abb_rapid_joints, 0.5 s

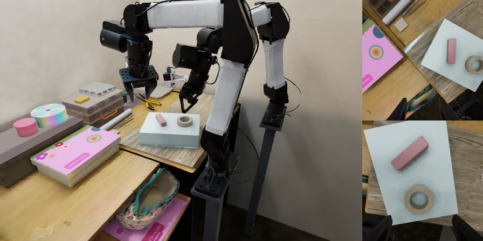R joints 50 108 89 -58 11 38, 215 112 133, 27 12 -96, 39 -92 0, 84. L joints 5 81 78 -75 13 44, 273 284 207, 26 -15 -96, -47 -88 1, 46. Camera -251 718 489, 55 -68 -48, -77 -63 0
T_ROB_R: MoveAbsJ [50.5,107.6,89.3,-58.2,10.7,38.2], vmax, fine, tool0;
T_ROB_R: g_MoveTo 83.6;
T_ROB_L: MoveAbsJ [5.3,80.6,77.6,-75.0,12.7,43.9], vmax, fine, tool0;
T_ROB_L: g_MoveTo 46.3;

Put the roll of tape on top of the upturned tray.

T_ROB_R: MoveAbsJ [49.9,103.1,92.7,-66.9,11.2,37.9], vmax, fine, tool0;
T_ROB_L: g_MoveTo 47.0;
